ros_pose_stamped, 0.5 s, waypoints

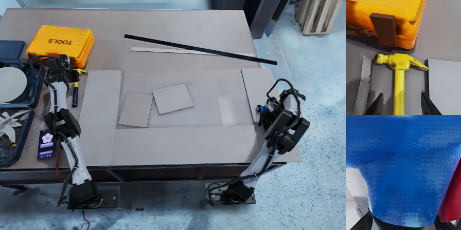R 346 -557 27, -5 4 -100, -9 -100 -4, 75. L 665 517 76, 74 7 -67, 9 -100 0, 47. Camera -88 -24 985, 46 -3 -89, -3 -100 1
right_pose: {position: {x: 0.3455, y: -0.5569, z: 0.0265}, orientation: {x: -0.999, y: 0.042, z: 0.026, w: 0.021}}
right_gripper: {position: 0.0745}
left_pose: {position: {x: 0.6651, y: 0.5171, z: 0.0760}, orientation: {x: -0.913, y: -0.043, z: -0.405, w: 0.020}}
left_gripper: {position: 0.0472}

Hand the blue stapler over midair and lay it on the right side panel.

right_pose: {position: {x: 0.3503, y: -0.5638, z: 0.0275}, orientation: {x: -0.999, y: 0.032, z: 0.012, w: 0.006}}
right_gripper: {position: 0.0039}
left_pose: {position: {x: 0.6618, y: 0.5189, z: 0.0739}, orientation: {x: -0.914, y: -0.044, z: -0.402, w: 0.020}}
left_gripper: {position: 0.0461}
